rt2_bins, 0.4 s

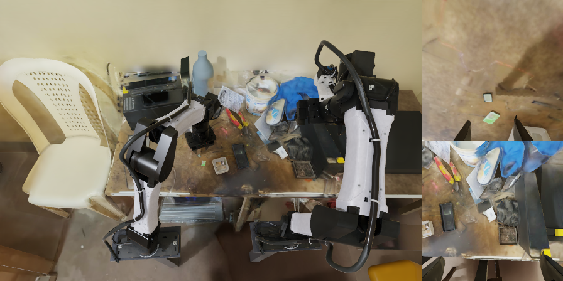R 269 -282 308, 47 -2 -88, -3 -100 1, 92. L 327 48 48, -6 3 -100, 33 -94 -5, 38. Camera -127 27 845, 53 -2 -85, -5 -100 0

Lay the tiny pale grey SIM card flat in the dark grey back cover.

0 128 128 128 128 128 128 0 128 128 116 126 127 129 148
